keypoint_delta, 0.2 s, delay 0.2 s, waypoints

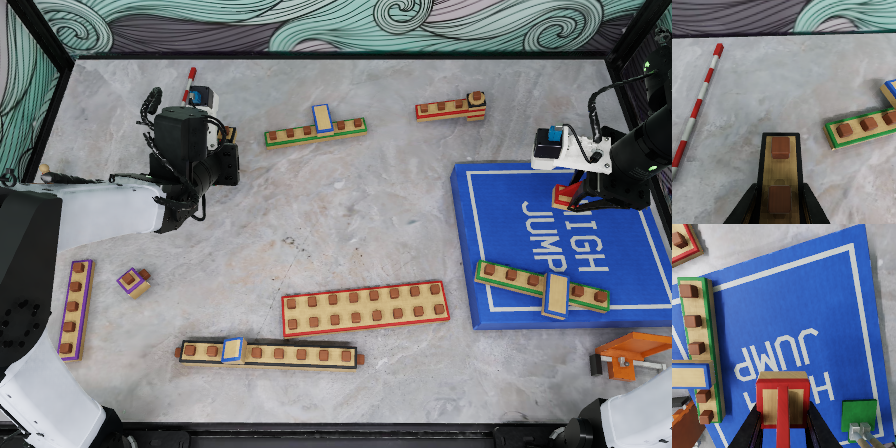R 337 570 332, -23 97 4, 26 2 97, 30. L -197 649 474, 7 61 79, 100 -1 -8, 31. Camera 717, 0 89 45, 100 0 0

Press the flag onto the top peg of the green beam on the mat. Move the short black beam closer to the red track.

R532499456501499512487496489 L530499464516483504545483513
